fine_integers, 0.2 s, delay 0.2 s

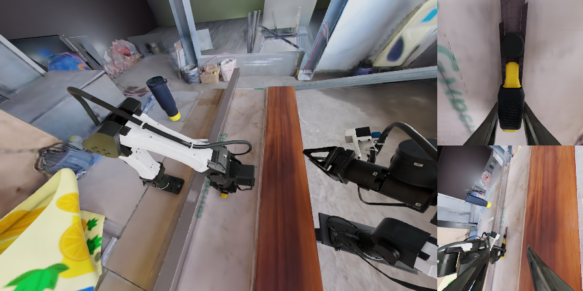R 167 -171 185, 54 71 -46, 14 -62 -77, 57. L 55 87 15, 6 2 -100, 0 -100 -2, 33. Camera -82 3 551, 51 27 -82, 29 -95 -13
16728,-17104,18497,-21242,1519,-7077,5712,5525,8667,1462,-31247,-4,-1005,3299

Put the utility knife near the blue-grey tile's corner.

16522,-16696,18138,-21083,1556,-6871,5734,5526,8651,1459,-31254,-5,-1005,0
